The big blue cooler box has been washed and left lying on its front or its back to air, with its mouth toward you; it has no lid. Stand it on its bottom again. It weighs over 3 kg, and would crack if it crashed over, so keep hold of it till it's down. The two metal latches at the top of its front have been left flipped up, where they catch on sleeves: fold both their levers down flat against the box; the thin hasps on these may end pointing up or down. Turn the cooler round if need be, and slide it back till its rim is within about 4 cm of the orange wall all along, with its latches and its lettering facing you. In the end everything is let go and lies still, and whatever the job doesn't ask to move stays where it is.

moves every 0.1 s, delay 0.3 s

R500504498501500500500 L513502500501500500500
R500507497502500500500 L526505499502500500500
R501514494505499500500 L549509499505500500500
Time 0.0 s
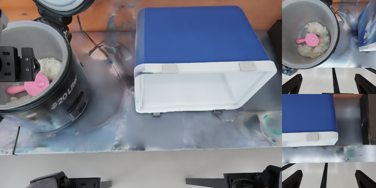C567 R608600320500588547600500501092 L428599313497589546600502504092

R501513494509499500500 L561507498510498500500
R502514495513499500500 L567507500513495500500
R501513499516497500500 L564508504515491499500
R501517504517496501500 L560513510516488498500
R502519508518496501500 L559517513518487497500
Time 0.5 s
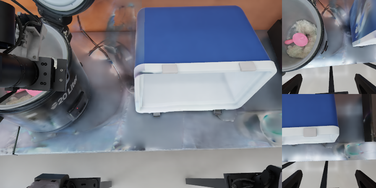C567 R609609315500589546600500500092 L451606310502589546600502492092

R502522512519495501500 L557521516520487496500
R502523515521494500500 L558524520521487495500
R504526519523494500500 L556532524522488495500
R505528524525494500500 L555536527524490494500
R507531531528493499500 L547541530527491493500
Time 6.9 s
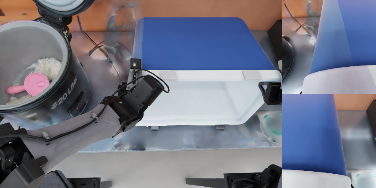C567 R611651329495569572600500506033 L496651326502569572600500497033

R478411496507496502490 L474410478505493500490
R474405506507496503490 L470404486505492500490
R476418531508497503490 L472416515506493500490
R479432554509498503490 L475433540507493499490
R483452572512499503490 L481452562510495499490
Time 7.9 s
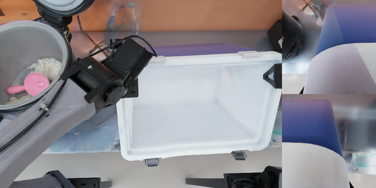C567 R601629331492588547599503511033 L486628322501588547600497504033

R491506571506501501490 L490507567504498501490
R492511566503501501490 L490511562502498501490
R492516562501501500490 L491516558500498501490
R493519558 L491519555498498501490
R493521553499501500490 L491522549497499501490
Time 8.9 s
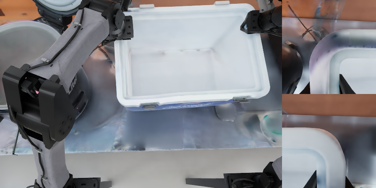C567 R596637383492586551600504509033 L482637375500586552600495507033

R496519514494500499490 L495519510493500501490
R496518511494500499490 L495518507493500501490
R497516506494500499490 L496515503493500501490
R498513502494500499490 L497513499493500501490
R498510497495500499490 L498510495493500501490
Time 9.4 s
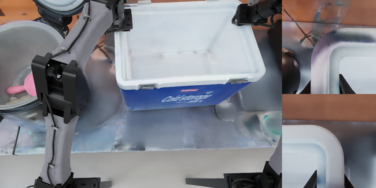C567 R595644396492586550600504509033 L480644387500586551600495508033

R498509495495500499490 L498508493493500501490
R499507495495500499490 L498507491494500501490
R499507494495500499490 L498507491494500501490
R499507494496500499490 L498507491495500501490
R499507494497500499490 L498507491495500501490
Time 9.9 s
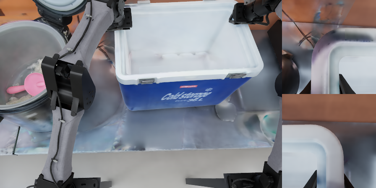C567 R595647399492587549600504508033 L480646390500587549600495508033

R498507494497500499490 L498507491495500501490
R498507494496500499490 L498507491495500501490
R499507494497500499490 L498507491495500501490
R498507494497500500490 L498507491495500501490
R498507495497500500490 L498507491495500501490
R498507495497500500490 L498506493496500501490
R498507495497500500490 L498505493496500501490
R498507495497500500490 L498505493496500501490
R498507495497500500490 L498505493496500501490
R498507495497500500490 L498505493496500501490
R498507495497500500490 L498505493496500501490
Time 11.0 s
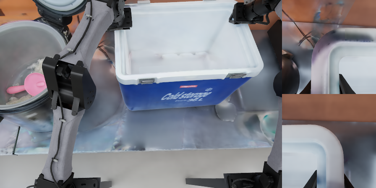C567 R595647399492587548600504508033 L480646390500587549600495508033

R498507495497500500490 L498505494497500501490
R498507495497500500490 L498505494497500501490
R498507495497500500490 L498505494497500501490
R499503497498500500537 L499502497498500500537
R500500500499500500537 L500500500499500500537
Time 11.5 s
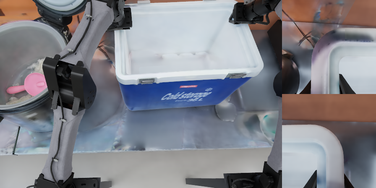C567 R595647399492587548600504508033 L480646390500588548600495508033

R500500500499500500531 L500498501500500500531
R502499500 L505490516507500498500
R505498501 L507487520510500497500
R506497502 L508487523511500497500
R507489499 L507480519514500496500
R507480496502501500500 L508471518517500495500
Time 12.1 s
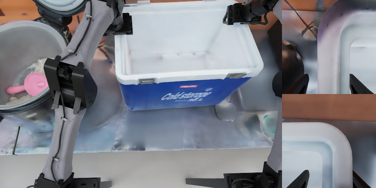C567 R593647398492588547599504509069 L478648384497593538600500509069

R508467490 L509454513519500495500
R509454484503501500500 L510437512521500494500
R508437472505502500500 L516419507523501495500
R506417464508502499500 L518404497524501497500
R500420453513503499475 L525410483524501499475
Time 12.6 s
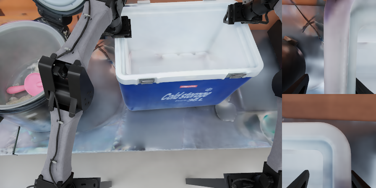C567 R593646397492589545599504509069 L477649379496594534600501509069

R495434447515503499475 L533425472524502500475
R487460437516504499464 L541447459525501500464
R481470441520504499477 L547457461529500498477
R479479440522504500473 L550463463533499496473
R481479441524505500484 L553464465536498493484
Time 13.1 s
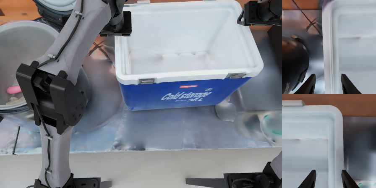C567 R591628374494587549600502509034 L482631362494592539600505504034

R485480446523505501493 L550468468535496491493
R487483450521506501500 L547470471533495489500
R492485464517506502500 L539471483529494487500
R496489472513506502500 L532472491525493486500
R501488489510506502500 L524470505522493485500
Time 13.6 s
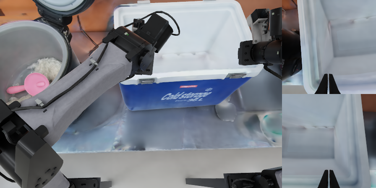C567 R581630343495579561600499510004 L497632333490585551599514497003

R504488499508505502500 L518469514520493485500
R505487505507504502500 L516469517519495485500
R505488505507504501500 L516470517518496486500
R504488505506503501500 L517470517517497486500
R504488504506503501500 L517470517517498486500
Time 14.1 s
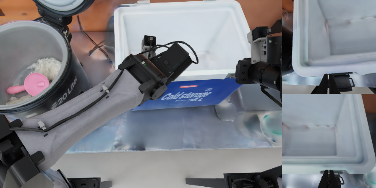C567 R578630335496576565600499507004 L501633327488582556599514501003

R503489503505502501500 L518472516516499487500
R503492502504501501500 L518478515513499488500
R502496501 L517485514510500490500
L515492513507500492500
L512494511506500494500
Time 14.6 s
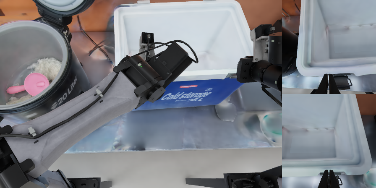C567 R579627336497573569600499505004 L502627328491577563600509504003

L510495508504500495500
L507497506503500497500
L505499503
L503501502
L502502500
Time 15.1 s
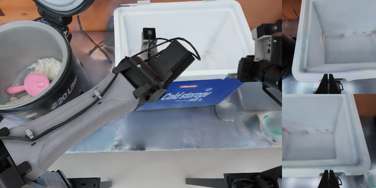C567 R579626336497572569600499505004 L504625330494574568600503505003

L501503500
L500503500
L500503500
L500503500
L500503500
L500503500
L500502500
L499502500
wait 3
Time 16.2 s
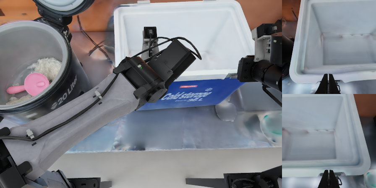C567 R579626336497572569600499505004 L505625331495573569600502505003

R500504499 L500504498
R501508498 L500508497
R501512497 L501514495
R501512497 L501518494
R500508495 L502516492
R499504493504500501500 L503512491
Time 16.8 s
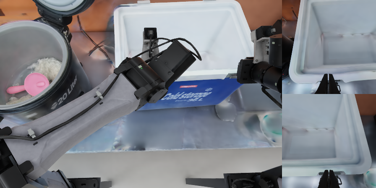C567 R579629335498573568600499505004 L505626330495573568600503505003

R499499489504500502500 L504505488502500497500
R499498487504500501500 L503500486502500497500
R498499487503500501500 L502499485502499496500
R498503487 L500499485502499496500
R498507489 L499500486502499496500
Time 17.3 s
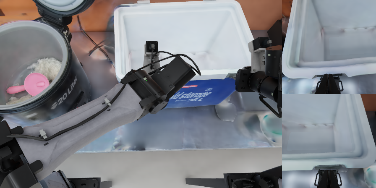C567 R581635331498574568600499505004 L506635325493574566600506504003

R497510490 L499500488502499495500
R497511493 L499502491502499495500
R496511495502500500500 L499504493502499495500
R496510500 L499505497503499496500
R496508504503500501500 L500506500503499496500
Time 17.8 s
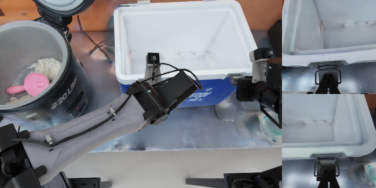C567 R582640325498574567600499505004 L506640320493575565600506504003

R496505510504500501500 L500504506504500496500
R495505514504500501500 L500504511504500496500
R495503518503500500500 L499501516503500497500
R494501519 L499498519503500498500
R495496520 L497497521
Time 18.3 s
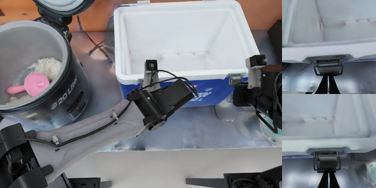C567 R581644325497574568600499505004 L506645319494575566600504504003

R495491521503500501500 L498495521
R495484524505500501500 L499491522
R494479527506500501500 L499486528503501498500
R493478531506500501500 L498485534504500497500
R492476536507500502500 L497485539504500497500
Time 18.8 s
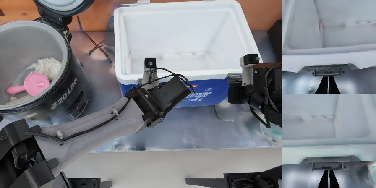C567 R581649329499576565600498504004 L506647323494575566600504504003

R492475540508500502500 L497485544505500497500
R492474544510500502500 L498485547506500496500
R491474548511500502500 L499485550506500496500
R491473552511500502500 L499485552506500496500
R490473555511500502500 L500486554506501496500
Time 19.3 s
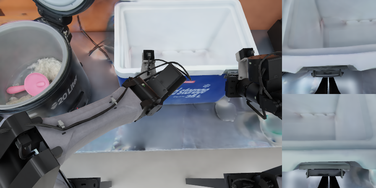C567 R579650334499579562600498504004 L504646330494576564600506503003

R491473556512500502500 L500486555506501496500
R490473557512500502500 L500487555506502495500
R490473557512500502500 L499487554506502495500
R490473557512500503500 L499487554506502495500
R491473554512499502500 L500487551506502495500
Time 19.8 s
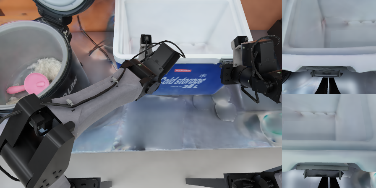C567 R578650346500579561600497503004 L502646344493576564600506504003

R492474546512499502500 L501488543506502496500
R493474542512499502500 L501488538505502496500
R493474540511499502500 L501488534505502496500
R493475540511499502500 L501488533505502496500
R494475538511499502500 L500488532505501495500
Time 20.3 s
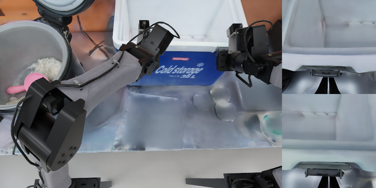C567 R576650356500579562600497502004 L501646356493576565600506504003

R494474535511499502500 L500488529505501496500
R494474534511499502500 L500488527505501496500
R494474534511499502500 L499489527505501496500
R494475534511499502500 L499489527505501496500
R494475533511499502500 L498489527505500496500
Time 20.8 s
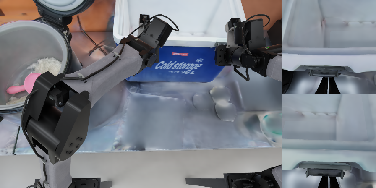C567 R576650361501579562600497502004 L502646362494576565600505503003

R494475531511499502500 L498488524505500496500
R494475528511499502500 L498489521505500496500
R495475526510499502500 L498489519505500496500
R495475526510499502500 L498489519505500496500
R495475526511499502500 L498489519505500496500
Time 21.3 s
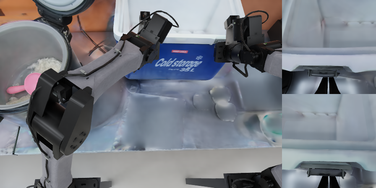C567 R576650364501579562600498502004 L502646364495576565600505503003

R495475526511499502500 L498489519505500496500
R495475524511499502500 L498489518505500497500
R494476524511499502500 L497489518505500497500
R494476524511499502500 L497489518505500497500
R494476522511499503500 L497489517506499497500
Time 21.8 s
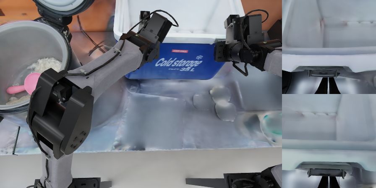C567 R576650364501579562600497502004 L502646364496577564600504502003

R494476521511499503500 L496489517506499497500
R494476521511499503500 L496489516506499497500
R495476513511499502500 L496489509506499497500
R495476504511499502500 L496488501506498497500
R496474492510499502500 L495487489506498498500
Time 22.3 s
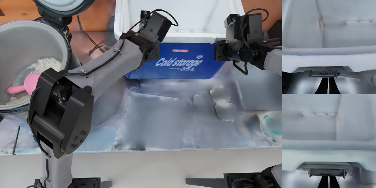C567 R576650365501579562600497502004 L503646365497577564600504500003

R498473479510499502500 L494485477506498498500
R500468465509499502509 L492479462504498499509
R504474452504499501509 L495470451503499498509
R508487444497499500526 L497458449504500497526
R510496441493499498521 L497456448504500497522
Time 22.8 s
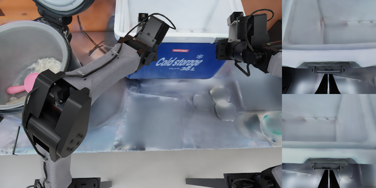C567 R577641364499571571600500502007 L499648361495576565600505503007

R512499440490499498532 L490459449501500498533
R515499439487499497522 L483466447498499501522
R514503445486499497522 L482474452496499502522
R515509451485499496511 L483479457495499503511
R511519462485500497506 L486491466494500504506
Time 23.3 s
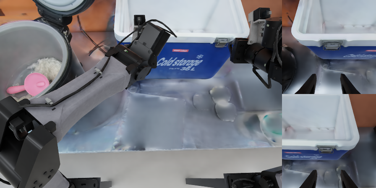C567 R580624351497563578600502502053 L499631348499570571600499502054

R506523470486499497500 L489500473494500504500
R502522476487499498500 L492502477495500503500
R502520479489499498500 L494500480496500502500
R501519480490499499500 L495499480497501502500
R501517481490499499500 L495499481497501502500
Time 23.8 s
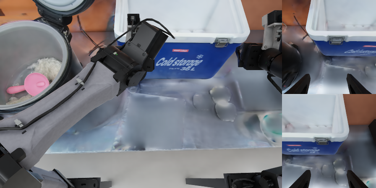C567 R583621344499566575600500501064 L496626342498571570600500503064

R501516482491499499500 L496499483498501502500
R501514485493499499500 L496500489
R500512489494499499500 L497503495
R500511492496499499500 L498504498
R500510495497500499500 L499503500
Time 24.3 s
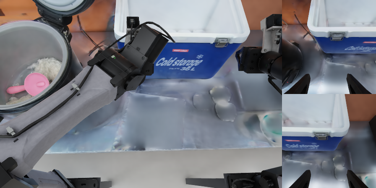C567 R583623341499569572600500502064 L495624338498572569600501502064

R500507497
R499502500
hold
hold
hold
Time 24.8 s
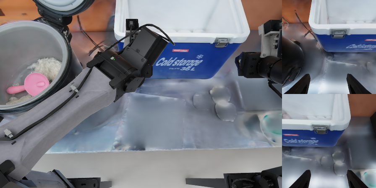C567 R584626339499572569600499502064 L494625337497573568600502503064

hold
hold
hold
hold
hold
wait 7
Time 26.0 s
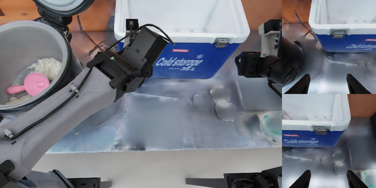C567 R584626339499572569600499502064 L494625337497573568600502503064

done
